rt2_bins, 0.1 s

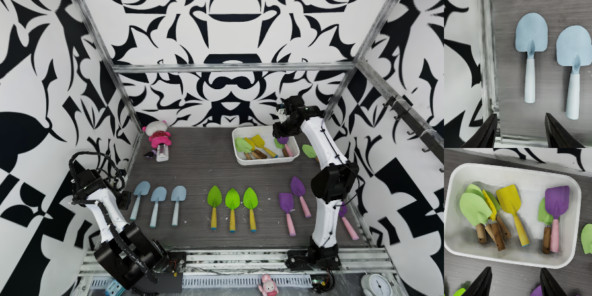R 498 -219 223, 45 9 -89, 20 -98 0, 54. L 201 472 143, 30 13 -94, -2 -99 -14, 55. Camera -118 63 895, 62 -1 -78, -1 -100 0

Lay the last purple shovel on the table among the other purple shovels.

0 128 128 128 128 128 128 110 131 128 130 127 126 127 96
